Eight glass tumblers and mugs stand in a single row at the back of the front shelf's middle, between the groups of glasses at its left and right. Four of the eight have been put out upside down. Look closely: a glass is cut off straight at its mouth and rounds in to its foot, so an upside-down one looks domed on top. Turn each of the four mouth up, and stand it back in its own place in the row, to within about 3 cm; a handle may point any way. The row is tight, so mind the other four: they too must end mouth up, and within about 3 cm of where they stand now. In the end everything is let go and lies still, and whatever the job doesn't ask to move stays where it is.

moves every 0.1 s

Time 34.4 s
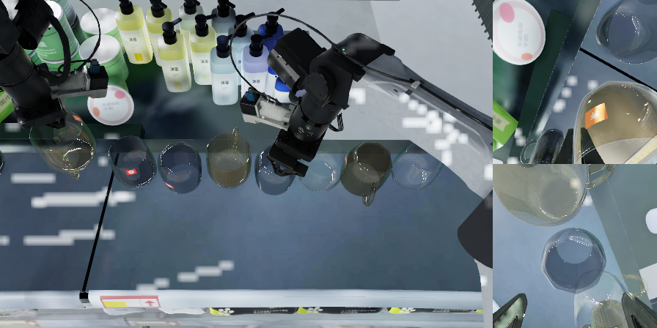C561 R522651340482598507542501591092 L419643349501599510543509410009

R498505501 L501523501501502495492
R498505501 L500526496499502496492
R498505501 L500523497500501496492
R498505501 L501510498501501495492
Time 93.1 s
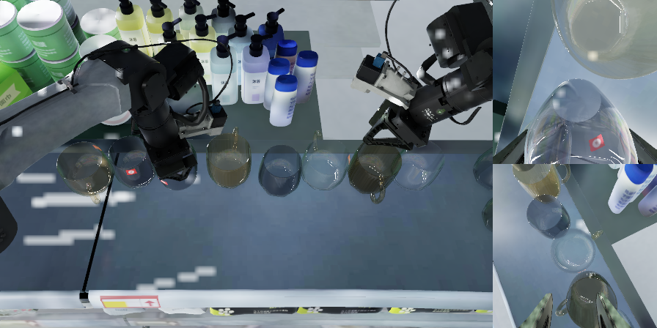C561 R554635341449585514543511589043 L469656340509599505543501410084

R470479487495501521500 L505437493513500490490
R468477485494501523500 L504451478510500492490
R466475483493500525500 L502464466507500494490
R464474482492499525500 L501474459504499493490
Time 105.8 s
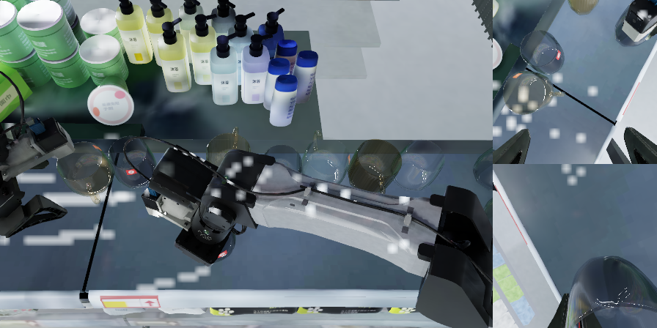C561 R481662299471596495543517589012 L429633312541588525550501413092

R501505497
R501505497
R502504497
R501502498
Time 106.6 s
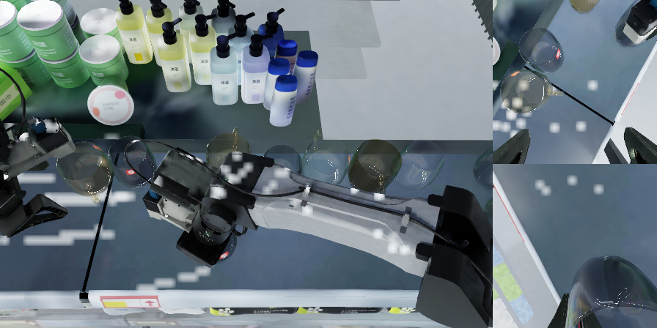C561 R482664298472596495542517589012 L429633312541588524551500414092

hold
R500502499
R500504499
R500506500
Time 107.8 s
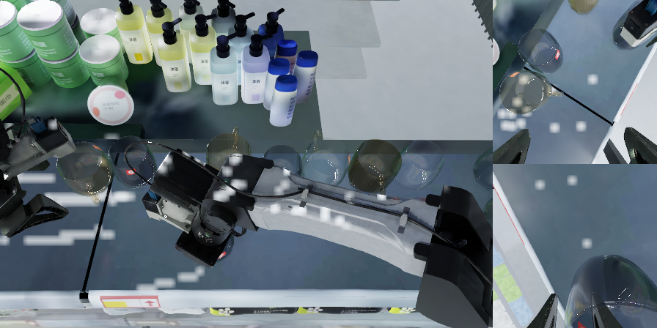C561 R481665299470595495541517589034 L429633312542588524551499414092

R502497499
R503481499501500503500
R502464499503500507500
R502459499504500508500
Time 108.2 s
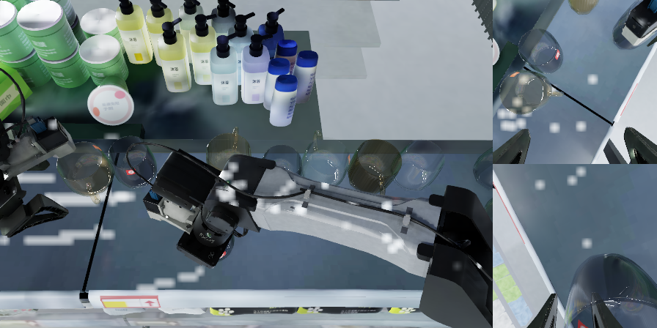C561 R481663298469595496541517590034 L429633312542588524551499414092

R500448500505500510500
R499444500505500511500
R500450500505500510500
R502454500505500509500 L502500500500501501500
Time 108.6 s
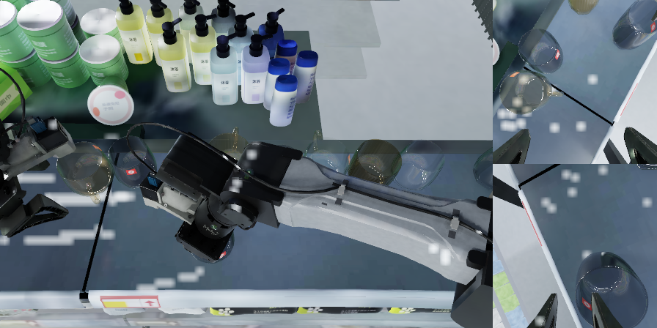C561 R481651299460592500539517590034 L429633312542588524551499414092

R503458500504500509500 L505501500500501503500
R513467502505500508500 L516503500500501506500
R523475504505500507500 L525505500500500509500
R535480504505500506500 L531507502500498510460
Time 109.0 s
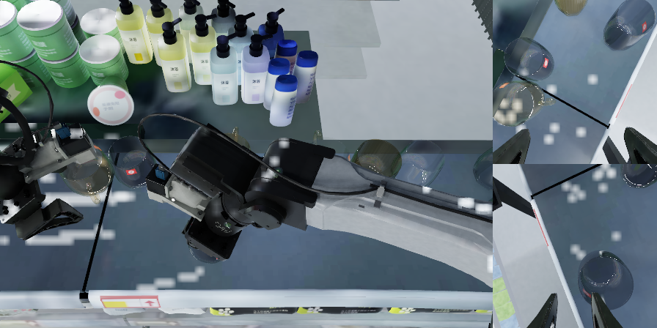C561 R484644298454589503537516592034 L437634311539590520545500411081

R541481509506500505500 L532507505501496511460
R545480510506500505500 L533508506502494512473
R544479509506499506500 L533507507502494512490
R544481508506499506500 L533507507503493512495
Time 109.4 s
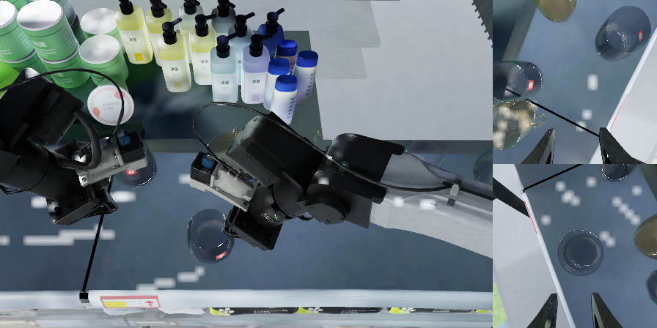C561 R496640302450586508537513592034 L450636310531593517542503409044

R544482507506499506500 L533507508503493512500
R543484507506498505500 L533507506503494512500
R543484506506498505500 L533507506503494512500
R542485506506498506500 L534507506503495511500
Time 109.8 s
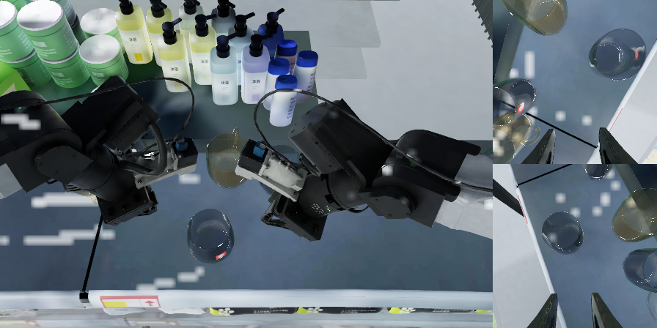C561 R512636306445583513537509593034 L465639311519597517541507409044

R542485506506498506500 L535507507503495511500
R542485505506497506500 L534508507504496511500
R541486505506497506500 L535508507504496511500
R538488503505497505500 L527511506504496510500
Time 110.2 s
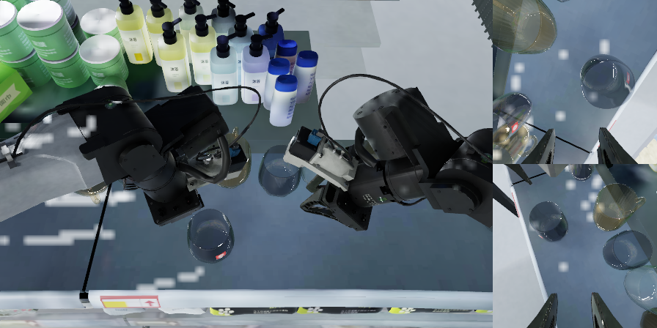C561 R526632310441578519537506593034 L479641311509598516540511409044

R533489501504496505500 L519512507504496508500
R527492499503496504500 L509512507504497507500
R523494498503496503500 L504510507504497505500
R518495496502497503500 L500510505504498504500
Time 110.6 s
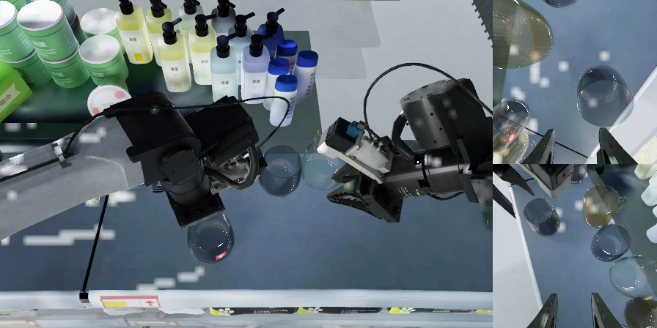C561 R535630312437575521535503593034 L483645312504599516541513410044

R516496496502497502500 L498509505504498503500
R513497496501498502500 L498510504504498503500
R512497496 L496512503503498504500
R511498496500499502500 L495514502502498505500
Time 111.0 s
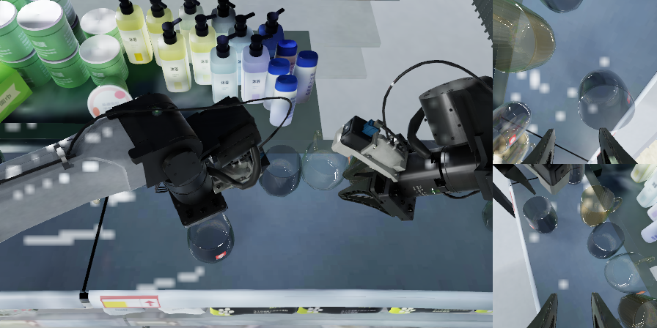C561 R539629313436574522534501594034 L484645313505598518541514410044

R509498496 L494514501502499505500
R509498496500499502500 L494516501501499505500
R509497496501499502500 L493518501501499505500
R508498495 L493518501501499505500
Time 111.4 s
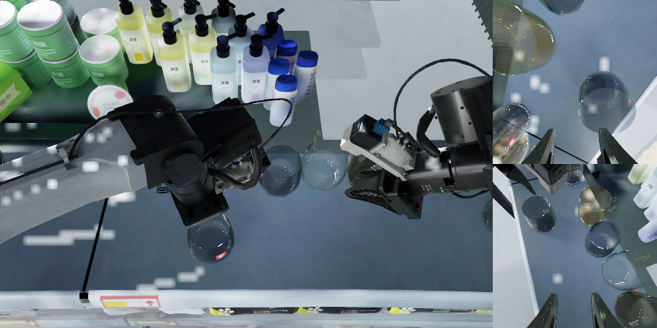C561 R541628313435573523534501594034 L485645313505598518541515410044

R505498495 L492516500501499505500
R503499495 L492514500501499505500
R503500496 L492513500501499505500
R503500496 L492512501501499505500
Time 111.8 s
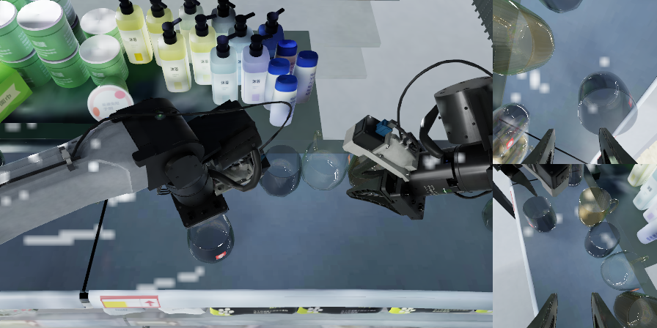C561 R541628313435572523533500594034 L484647313505598518541515410044

R503500496 L492512501501499505500
R503500496 L494509501501499504500
R503500496 L495508501501499504500
R503500496 L495508501501499504500
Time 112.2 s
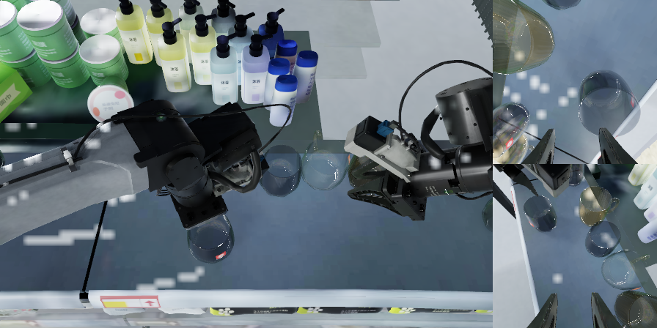C561 R542628312434572523533500594034 L484647313504598518541515410044

R502500497 L495508501501499504500
L495508500501499503500
L495507500501499503500
L496506500501499503500
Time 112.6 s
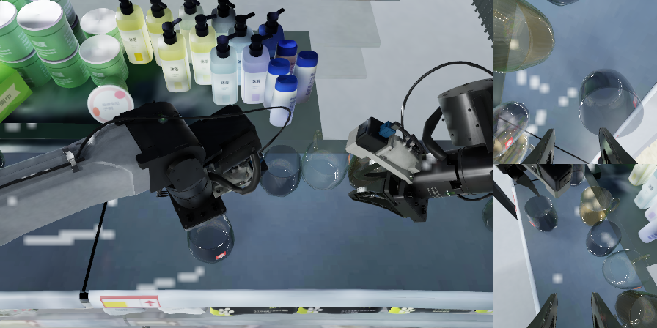C561 R542628312434572522533501594034 L483648313502598518541516410044

L497504500
L497504500
L497505500
L497505501
L497505500
L497504500
L497505500
L497505500
L497505500
L497505500
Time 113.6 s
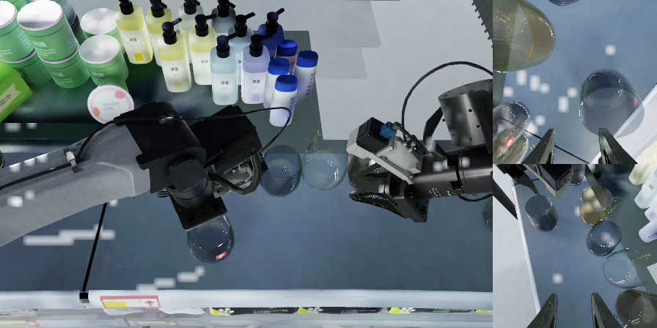C561 R542628312434572522533501594034 L483648313502598519542516410044

L497505500
L498503500
L499502501
hold
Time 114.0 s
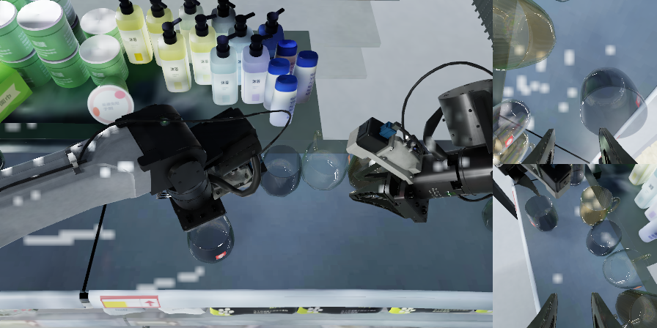C561 R542628312434572522533501594034 L483649313501598519542517411044

hold
L501505500
L501509500
L502519500
L502528499
